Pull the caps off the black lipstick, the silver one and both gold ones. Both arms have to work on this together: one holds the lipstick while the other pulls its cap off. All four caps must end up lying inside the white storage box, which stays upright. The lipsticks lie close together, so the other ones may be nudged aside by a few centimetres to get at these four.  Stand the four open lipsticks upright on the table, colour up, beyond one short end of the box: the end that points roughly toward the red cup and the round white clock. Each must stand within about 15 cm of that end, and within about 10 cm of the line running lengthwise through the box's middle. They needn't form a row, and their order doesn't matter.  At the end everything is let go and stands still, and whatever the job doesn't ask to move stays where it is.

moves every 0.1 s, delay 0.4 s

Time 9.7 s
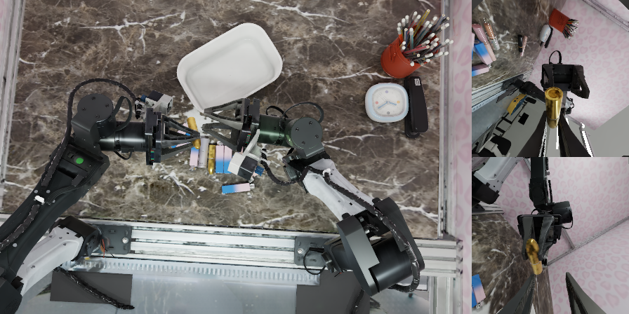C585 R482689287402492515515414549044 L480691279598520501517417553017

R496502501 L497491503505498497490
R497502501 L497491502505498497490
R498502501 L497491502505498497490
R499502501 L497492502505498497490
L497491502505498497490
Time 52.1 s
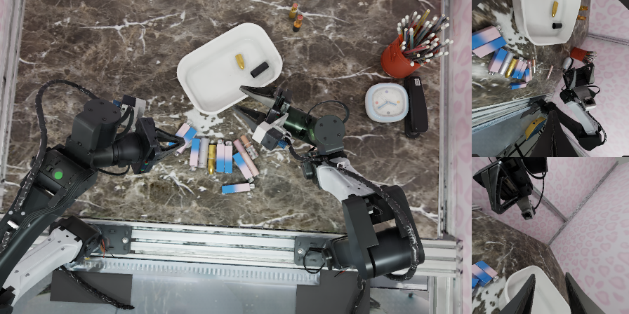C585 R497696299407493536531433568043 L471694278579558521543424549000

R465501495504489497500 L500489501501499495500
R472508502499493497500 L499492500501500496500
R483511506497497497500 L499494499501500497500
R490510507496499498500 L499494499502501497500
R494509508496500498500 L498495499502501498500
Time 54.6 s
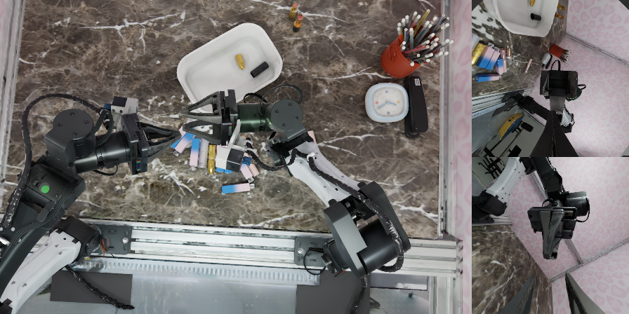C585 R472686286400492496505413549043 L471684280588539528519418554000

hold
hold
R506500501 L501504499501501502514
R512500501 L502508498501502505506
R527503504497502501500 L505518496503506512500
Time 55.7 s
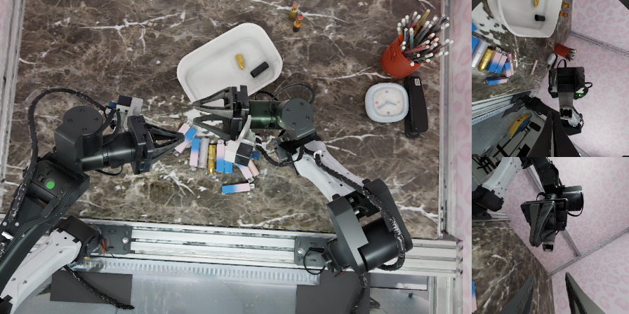C585 R479689291400492504509416553043 L473689279586546523531419550003

R524505535472530506500 L503553491511517539500
R526509537470532505500 L501553491512517539505
R526511537470532505500 L500552493512517539505
R525513533472529505500 L498551495511517538500
R522513529474527504500 L497550496510516538500
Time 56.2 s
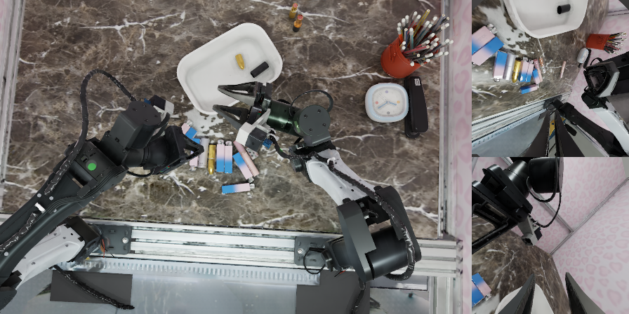C585 R489692300405493532528433569043 L480706274566575510570434529008

R517508521481520504500 L493546498507512533500
R513499515487515504500 L490542499505509529500
R509492508494509504500 L487536501502505523500
R505488503498505503500 L488531502500503519500
R502485499502502503500 L489526500499501516500
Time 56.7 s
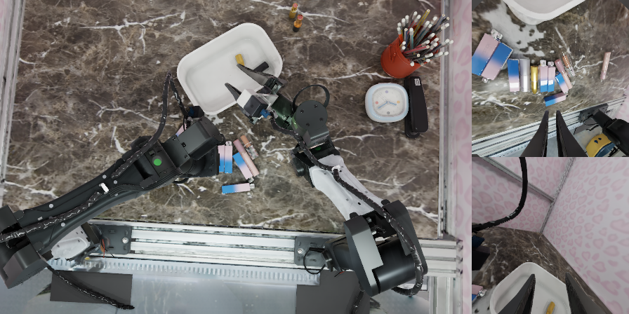C585 R497699314425509565558462572043 L486728269529595506596471500012

R501482498503500503500 L490522499499501514500
R500481497504500503500 L491513499499501511500
R500481497504499503500 L492507499500501509500
R500480497505499503500 L492503499501500507500
R500480497505499503500 L492503498501500507500
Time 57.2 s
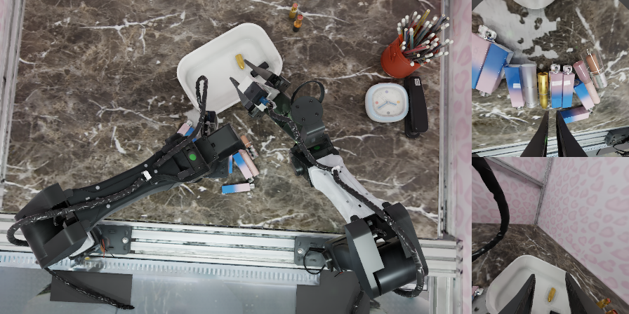C585 R500702316431515571564468570043 L485740270513599505599487496012

R500480497505499504500 L491503498501500507500
R500480497505499504500 L491503497500500508500
R500480497505499503500 L491503497500500508500
R500480497505499503500 L491503497500500508500
R500480497505499503500 L491503498500500507500
R500480497505499503500 L492503498501500507500
R500480497505499503500 L492503498500500507500
R500480497505499503500 L492503497500500506500
R500482497504499503500 L493503498500500506500
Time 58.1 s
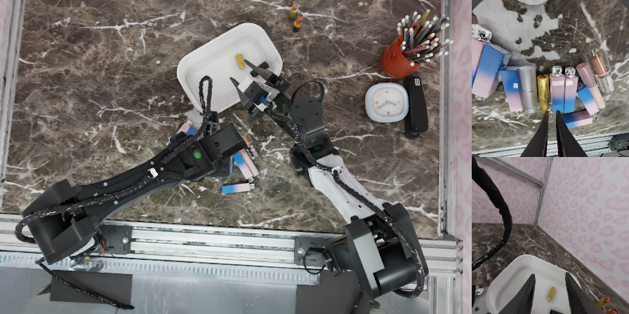C585 R500702316431515571564468570043 L485742270511599504599489496012

R499488499503499502500 L493503498500500506500
R499494500 L493503498500500506500
R499497500 L493503497500500505500
R499498500 L493504497500500505500
R499498500 L493504497500500505500
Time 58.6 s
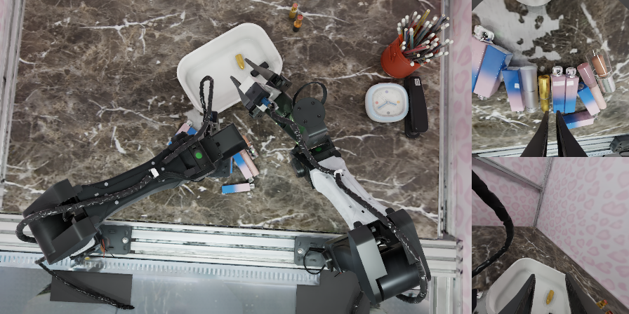C585 R500698316431512571565467569043 L485742270510599505599490496012

R499498500 L492504497500500506500
R499498500 L492503497500500506500
L492504497500500506500
L493503497500500505500
L493503497500500505500
L493503497499500505500
L493504497499500505500
L493503497500500505500
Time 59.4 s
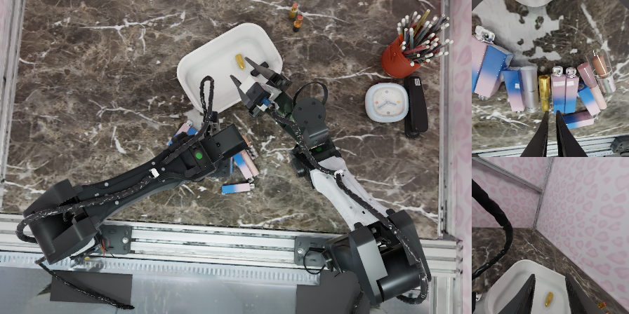C585 R500697316431511571565467568043 L485742270510599505599491496012

L493503497500500505500
L491505497499500506500
L488507496499499506500
L485509495498499508500
L481512494497499509500
L479514493497499509500
L478515493497498510500
L481512494497499509500
L485509496498499507500
L486508496498499507500
L486508496498499507500
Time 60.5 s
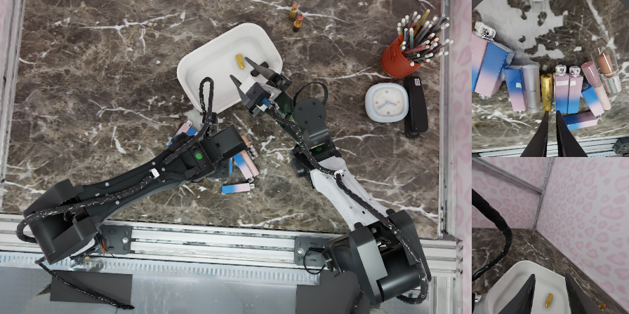C585 R500697316430510571565466568043 L483743269508600504600492496012

L486507496499499507500
L486507496499499507500
L486507496499499507500
L486507497499499507500
L487507497499499507500
L488506497499499506500
L489506497498499505500
L490506497498499505500
L490505497498499505500
L491505497499499505500
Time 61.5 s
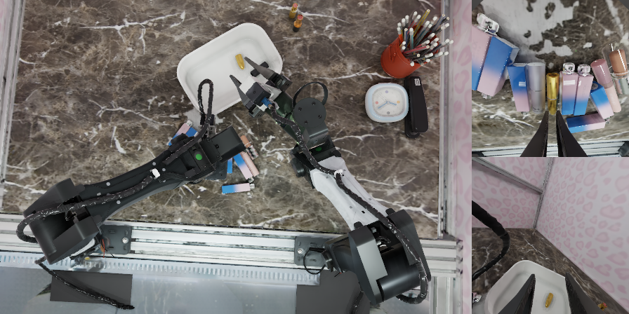C585 R500697316430510571565467568043 L482744269506600504600494496012

L491505497499499505500
L491505497499499505500
L490505498499499505500
L490505498499499505500
L491505498499499504500
L493504498499499504500
L493504498499499504500
L494503498499499503500
L494503498499499503500
L495503498499499503500
L495503498499499503500
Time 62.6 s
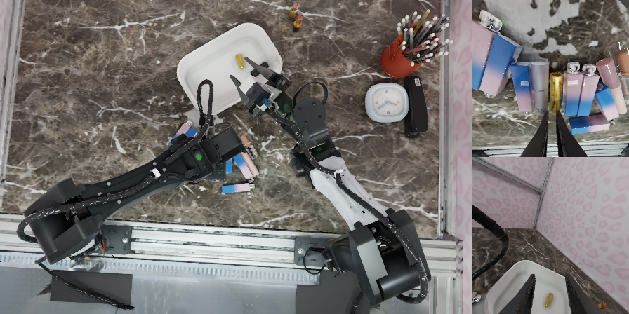C585 R500697316430510571565467568043 L480745268504600503600496496012

L497502500
L499501501499499502500
L501500502
L503498503500499501500
L503498503
L502500502
L501504501499499502500
L501506501499499503500
L501507502499499503500
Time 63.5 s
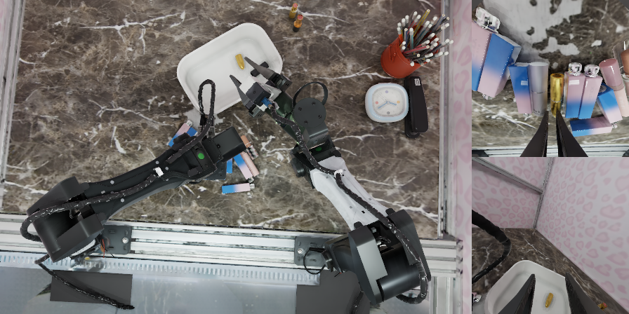C585 R500697316430510571565467568043 L481745268503600503600497496012

L499510501499499504500
L499511501498499504506
L498513500498499504506
L497515500498499504510
L496515499498499505507
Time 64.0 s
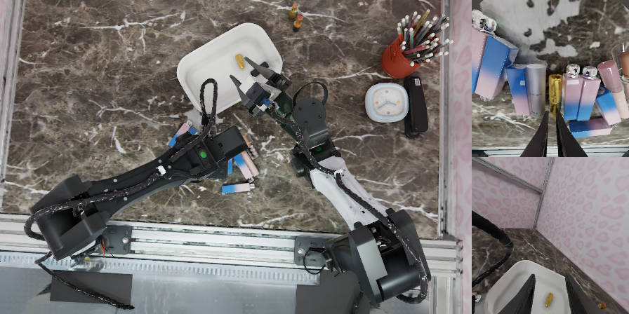C585 R500697316430510571565467568043 L481746269502600502600498496012

L495515499498499505500
L496511499499499504500
L498504500
L498502501
L498502501
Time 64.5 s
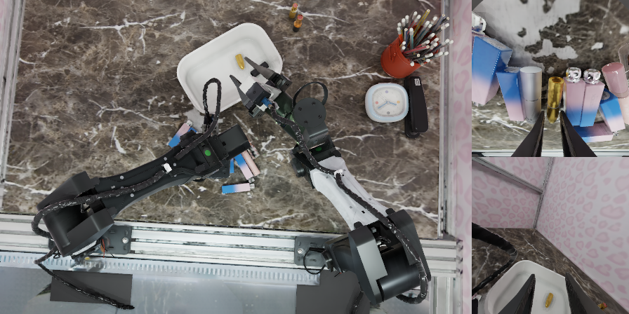C585 R500697316430510571565467568043 L482750269499600500600501496024

L498502501
L498502501
L498502501
L498502501
L498502501
L498502501
L498502501
L498502501500500502476
L498502501500500502476
L498502500500500502484
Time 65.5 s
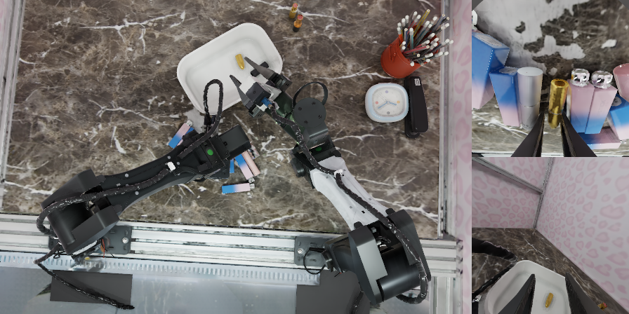C585 R500697316430511571565467568043 L481750269499600500600501496024

L498502500500500502484
L498502500500500502484
L497495500
L497488500
R499499497502498500500 L497467501499499499490
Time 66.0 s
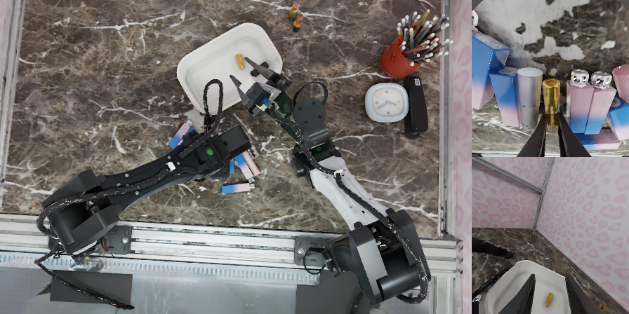C585 R500697316430511571565467568043 L481750269498600500600502497017

R497498494504496500500 L499447501499498496490
R493495487510491498500 L497431503498492484490
R489493480515486497500 L494420505498486472490
R485492470522480495500 L490422504496481464490
R483492463526476494500 L491431501494481461490
R481491459530473494500 L497441499493482460490
R480488457532472494500 L503443501494483458490
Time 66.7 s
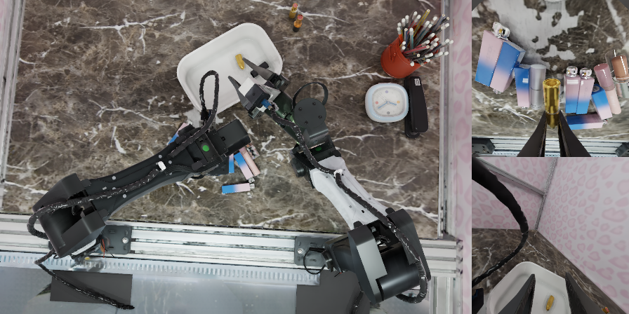C585 R498696314427508568562464570043 L481738271503600501600497501017

R480488455533471494500 L506439503495483456490
R480488454533471493500 L507434505497483454490
R477489456532472494500 L508430507498483453490
R473487459530472495500 L507428507499483453490
R468489468524476498500 L507430507500485455490
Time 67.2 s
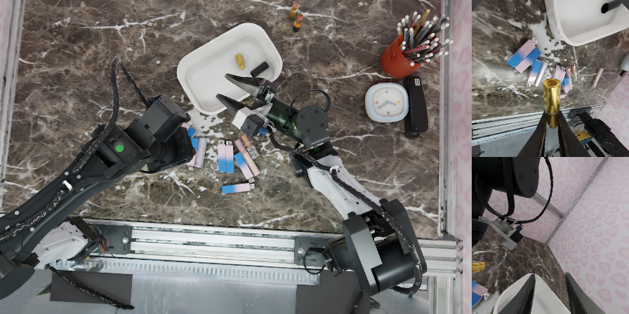C585 R490691302409495541535438570043 L471714275546589506583455534017

R466493476518480499500 L507432506501487457490
R472498485511486499500 L508441504502492465490
R479500490507491500500 L508449503503496472490
R490501496503496500500 L508460500505500480490
R496503499 L506469498505502486490
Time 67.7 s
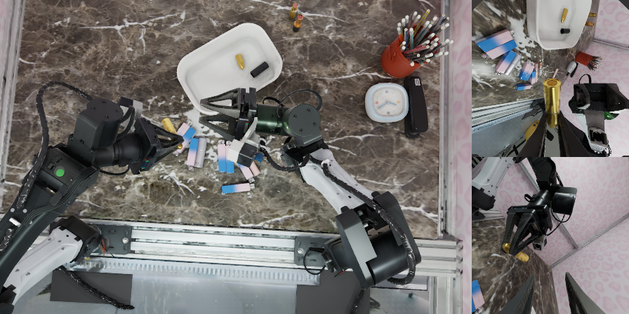C585 R479687290401492509511418556043 L469698279575563521545428554017

R499502500 L505474496506503490490
L505476495507504491490
L504477495507504492490
L504478495508505492490
L504478494508505493490
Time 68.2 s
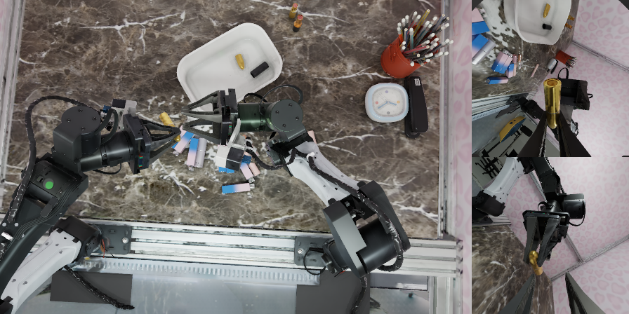C585 R472686287400492497506414551043 L470690281584546528522423560017

L504479494508505493490
L503479494507505493490
L503479494507505493490
L503479494507505493490
L503479494508505493490
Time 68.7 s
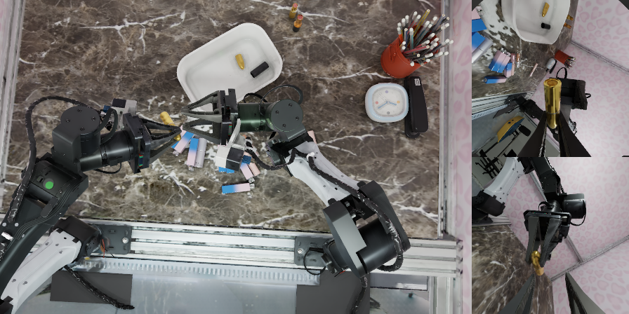C585 R472686287400492497506414551043 L470689281584545529521423560017

L503479494508505493490
L503482495507504494490
L503486496506504495490
L503488496505503496490
L502488496505503496490
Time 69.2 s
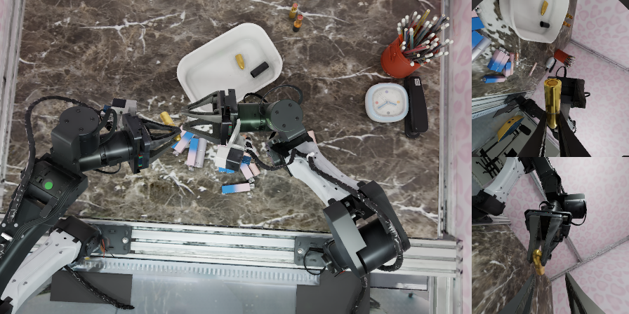C585 R472686287400492497506414550043 L470688281585544528520422559016

L502488496505503496490
L502488496505503496490
L502488496505503496490
L502488496505503496490
L502490497504503497490
L502493498503502498490
L501497499
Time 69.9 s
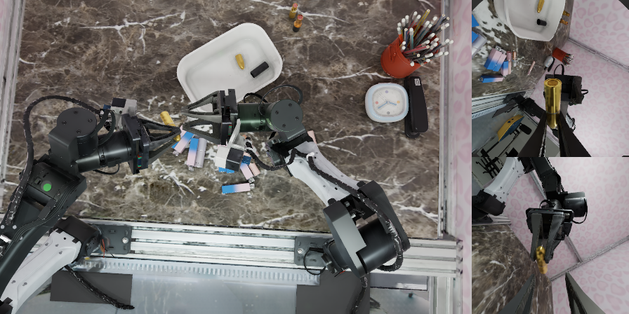C585 R472686287400492497506414550043 L470686281586542529520421558016

L501498500
hold
hold
R498501500 L500499500
R495501500500499500500 L499500499500500500490
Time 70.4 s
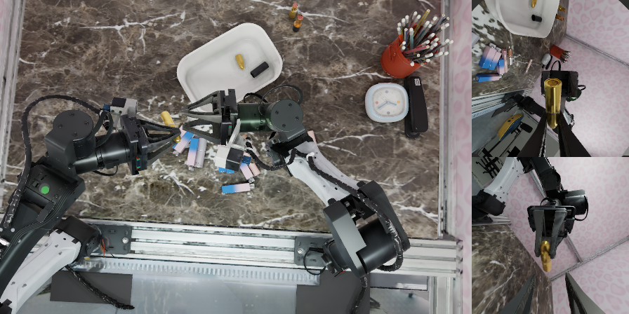C585 R472686287400492497506414550043 L471684280588539528518419555016

R489502500500498500500
R484501501501497500500
R481501501501496500500
R481501501501496500500
R485501501501497500500
R489501501
R495500501
R498499501
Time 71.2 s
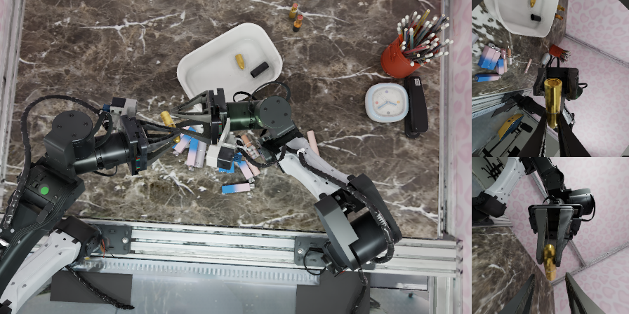C585 R466687287401492493503414550043 L471684280588539528518418555016

R500499501501500501460
R500499501501500501460
R500499501501500501478
R500500500500500500484
R500500500500500500484
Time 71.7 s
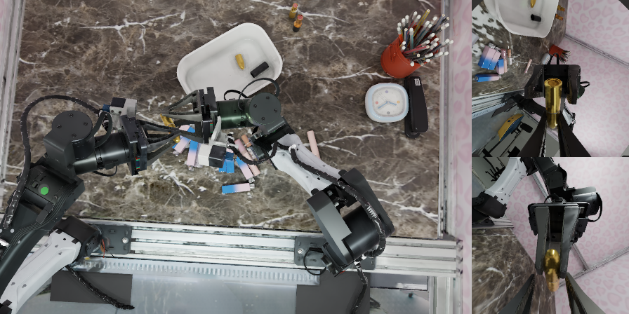C585 R463687287401492490502414550032 L471684280588539528518418555016

R500500500500500500484
R501507510496504499490 L505491492501505497490
R501514519493508497490 L510484483502511494490
R502522527490512496490 L513477473503516491490
R502529534486516494490 L515470465503520489490
R503535540484519493490 L517463457504525486490
R505543547481522491490 L519457448504530484490
R507549553479526490490 L520451441505534482490
R509555558477528488490 L521446434506537480490
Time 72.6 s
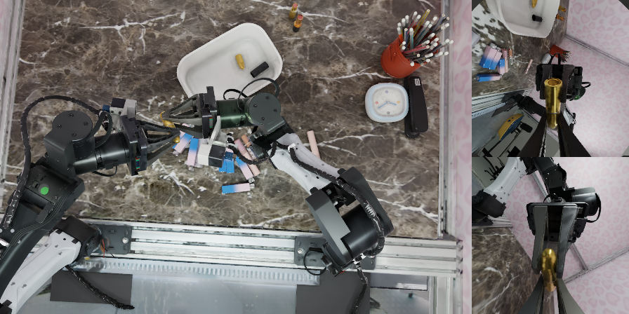C585 R463687287401491490503413549016 L470684280588539528518419555016

R512540541484521491490 L510457454506526485490
R510523526490515494490 L506472469504518490490
R513516518493511498490 L505487487503512497490
R518513516493510500490 L506495500505508501490
R534515521490514504490 L509510521509505510490
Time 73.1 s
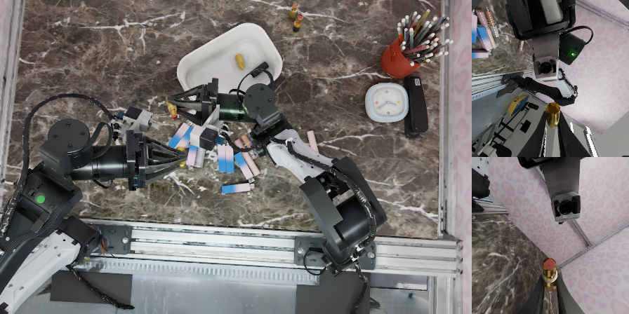C585 R463700299401501511506423563016 L476674266597526505520414548016

R547516526487519507490 L511526537512504518490
R561516533484524511490 L512540552515503526490
R568514537482528514490 L511552561518502532490
R572510539482530516490 L508559562520502535490
R573508539482531517490 L505558562523502536490
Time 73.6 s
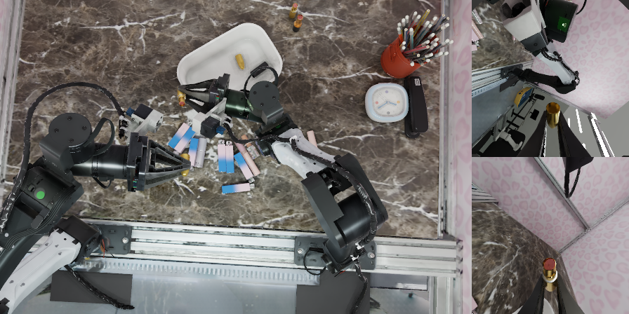C585 R470706307403505526514429569016 L479670265597525494525411538016

R573508539482531517490 L504559563523502537490
R574509538482531517490 L504559565522502539490
R575512538482531517490 L505559565522502539490
R576514537481531517490 L505559565522502540490
R575516536481531517490 L502559564520502540490
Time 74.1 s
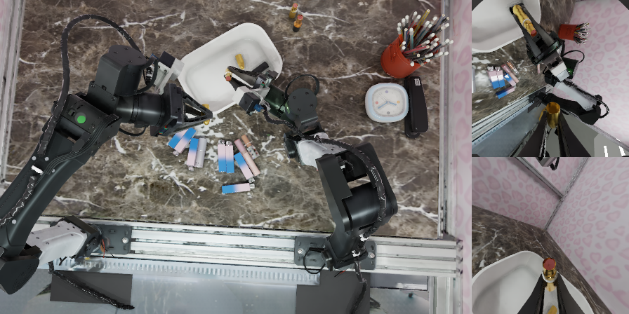C585 R496715321419505558549451572016 L486687291582557502556419519016

R575518536480531517490 L501558564520501539490
R566523536481528515490 L497560550514501535490
R558527536482525513490 L493563535508501531490
R538535529485517509490 L491553517502501524490
R521541522487511506490 L491541507499500517490
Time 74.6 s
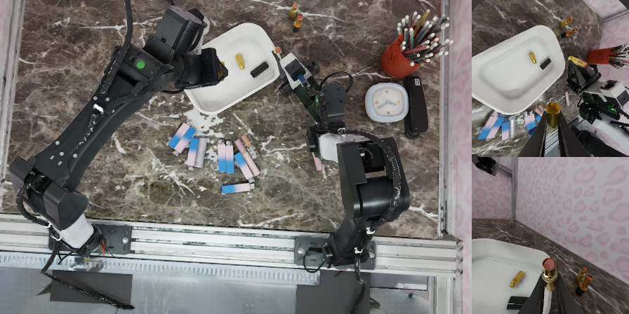C585 R525722336447510584581478554016 L492707319552583521585447498016

R509536514490505504490 L492524499498500512490
R504527510494503503490 L494513498499500508490
R503509506498502502490 L496509497499500506490
R503498505 L497510496498500506490
R504493503502501502490 L497510496498500506490
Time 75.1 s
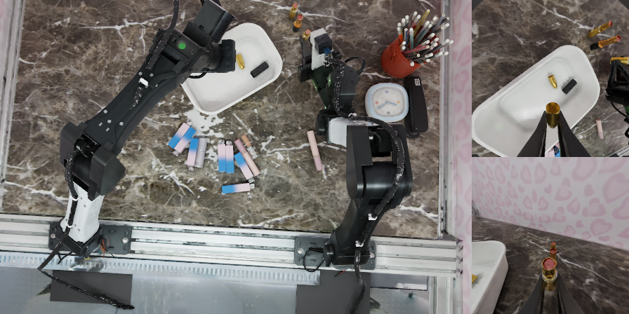C585 R541735348467524591594497534016 L492725331529592527596472493016

R504492503503501502490 L497510496498500506490
R503493502503501502490 L497512496498500506490
R502492502503500502490 L497513495498500506490
R502492502503500502490 L497513495498500506490
R502492502503500501490 L497513495498500505490
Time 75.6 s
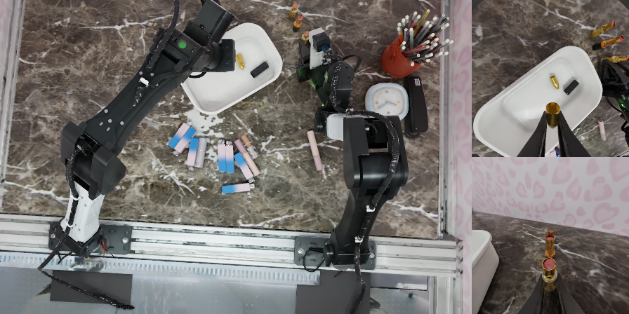C585 R542741349469530590594500533016 L492725332528592528596473492016

R502493502503500501490 L498513495498500505490
R502493502503500501490 L498513495498500505490
R502493502503500501490 L498513495498500505490
R502493502503500501490 L498513495498500505490
R501493502503500501490 L498513495498500505490
R501493502503500501490 L497513495497500505490
R502493502503500501490 L497512496497500504490
R502493502503500501490 L496509497498500503490
R502493502503501501490 L497503499
R502493502503501501490 L498501499
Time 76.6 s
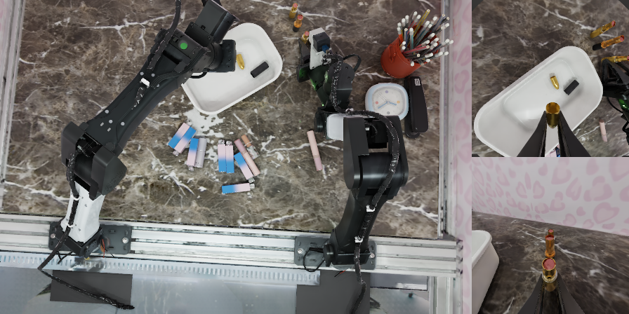C585 R542741349469530590594500533016 L492725331527592528596474492016

R502493502503501501490 L498501499
R501493502503500501490 L498501499
R501493502503500501490 L498501499
R501495501 L498501499
R501495501 L498501499
R502496501 L498501499
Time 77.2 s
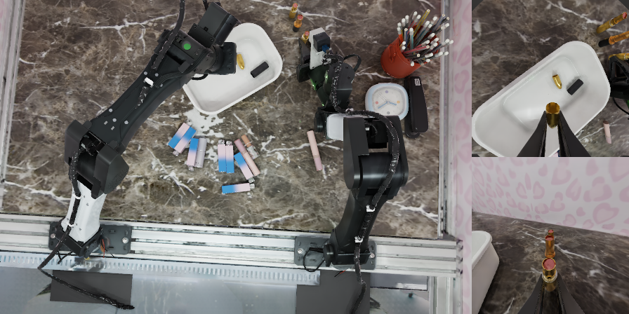C585 R542741349469529590594500533016 L491728331525593527597476492016

R502497501 L498501499
R502497501 L499501499
R502499501 L499506499
R502501502 L499510499
R502507503500500501490 L499523499
R502510503499500501490 L500531501
R502512504498501501490 L502535503
R502512503 L504534506503500498490
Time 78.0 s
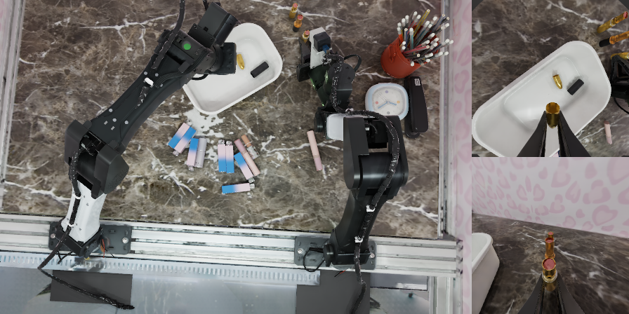C585 R542740350469528591595500533016 L491728331524593526597477492016

R502510503499500500490 L506525509504499497490
R502508502 L506520509503499498490
R502503502 L505510508503500498516
R502504501 L504504507503500498516
R502504500 L503502505502500498514
